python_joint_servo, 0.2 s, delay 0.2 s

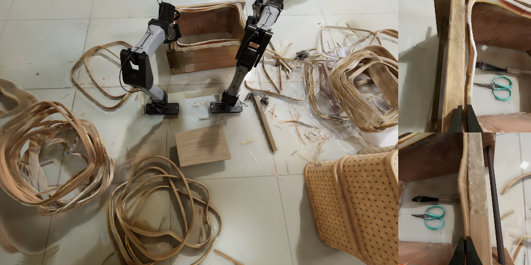R joints -28 97 86 -52 -32 -21, 398 -310 216, 60 28 -75, 10 -95 -28, 5. L joints -17 75 62 -35 -5 -29, 354 103 211, 66 -11 -74, 14 -96 26, 7. Camera -414 5 898, 28 -3 -96, -4 -100 2
right.servo_j([-0.496, 1.692, 1.504, -0.900, -0.563, -0.359])
right.gripper.move(0.005)
left.servo_j([-0.297, 1.310, 1.088, -0.619, -0.092, -0.502])
left.gripper.move(0.007)

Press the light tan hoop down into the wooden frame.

right.servo_j([-0.494, 1.677, 1.553, -0.888, -0.573, -0.352])
right.gripper.move(0.004)
left.servo_j([-0.298, 1.307, 1.168, -0.653, -0.097, -0.510])
